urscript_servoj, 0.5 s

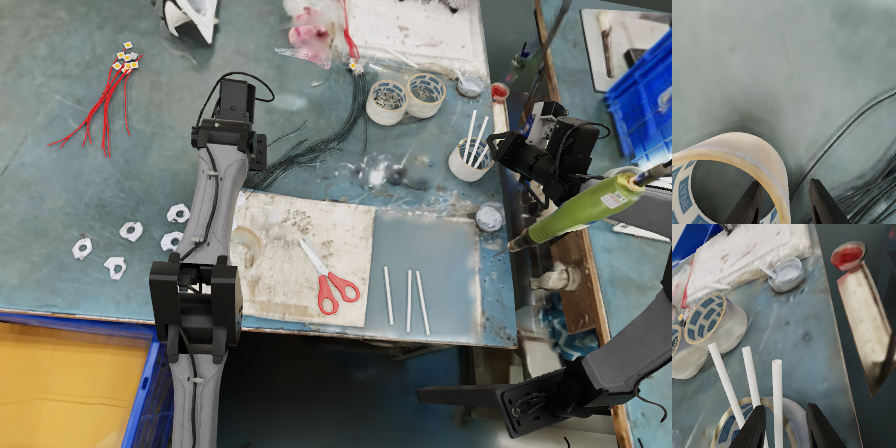R joints -13 112 60 16 -10 24, 506 -395 68, 81 -1 -58, -32 -84 -43, 31. L joints -16 155 146 -54 -2 -4, 599 142 32, 44 -8 -89, -21 -98 -1, 36. Camera 141 162 755, 34 -21 -92, -27 -96 12
servoj([-0.2270, 1.9543, 1.0550, 0.2781, -0.1739, 0.4182]) # right
rq_move(169) # right
servoj([-0.2838, 2.7101, 2.5548, -0.9364, -0.0414, -0.0734]) # left
rq_move(156) # left

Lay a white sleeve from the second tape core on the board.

servoj([-0.2222, 1.9808, 1.0877, 0.3372, -0.1598, 0.4141]) # right
rq_move(180) # right
servoj([-0.3092, 2.4652, 2.4563, -0.9085, -0.0759, -0.1370]) # left
rq_move(151) # left
